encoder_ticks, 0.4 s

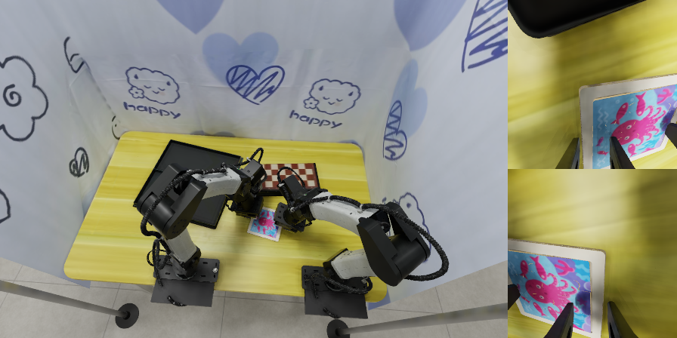R joints 37 78 33 -31 -11 52, 169 -62 18, 7 29 -95, -23 -93 -30, 30. L joints -36 93 46 -37 17 -24, 193 33 17, -7 -30 -95, -21 -93 31, 26. Camera -185 24 889, 55 2 -83, 7 -100 2
2471,2935,2418,1694,1919,2641,30,1643,3101,2571,1630,2239,1776,26

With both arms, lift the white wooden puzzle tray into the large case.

2483,2945,2436,1716,1909,2652,29,1626,3098,2580,1641,2251,1760,27
